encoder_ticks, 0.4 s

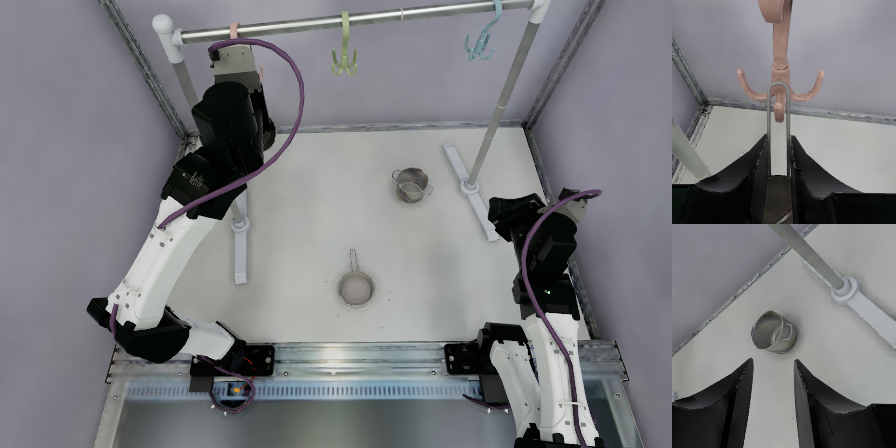R joints -6 31 36 -16 1 42, 274 -312 266, 97 -12 -22, -24 -72 -65, 29. L joints -37 80 108 -31 -45 0, 364 190 502, 99 13 -6, 13 -99 -3, 15. Camera -164 15 973, 49 4 -87, 0 -100 -4
1981,2405,2456,1868,2061,2526,29,1627,2963,3273,1697,1540,2045,15

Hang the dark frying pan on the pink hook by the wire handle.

1981,2405,2456,1868,2061,2526,30,1628,2965,3275,1606,1558,1986,0
